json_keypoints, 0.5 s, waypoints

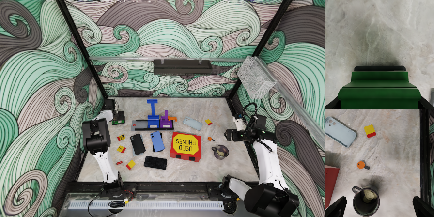R 266 -367 190, 52 2 -85, 6 -100 1, 93. L 477 405 56, 50 10 -86, 21 -98 0, 80. Camera -120 60 894, 64 0 -77, 0 -100 1
{"right": {"points": [203.1, -369.3, 291.6, 262.7, -310.5, 188.8, 269.5, -423.3, 190.3]}, "left": {"points": [417.1, 392.3, 159.1, 487.1, 355.8, 55.8, 466.4, 453.7, 55.7]}}

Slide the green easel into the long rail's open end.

{"right": {"points": [202.9, -369.2, 291.5, 262.5, -310.3, 188.6, 269.2, -423.1, 190.1]}, "left": {"points": [381.4, 344.9, 182.6, 454.1, 321.5, 85.5, 449.3, 379.8, 85.5]}}
